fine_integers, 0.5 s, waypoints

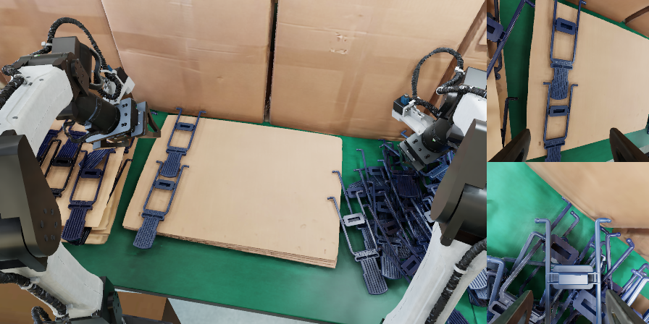R 467 -333 68, 35 4 -94, 62 -76 20, 70. L 339 253 159, 35 -36 -86, 9 -90 42, 76. Camera -111 -32 728, 59 10 -80, 16 -99 0
46693,-33268,6766,28211,10542,5295,6956,33868,25269,15880,26837,2315,4625,7623

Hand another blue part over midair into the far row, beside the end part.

47481,-33560,5616,28077,10630,5919,6983,31144,23992,17924,24989,2203,4428,7658
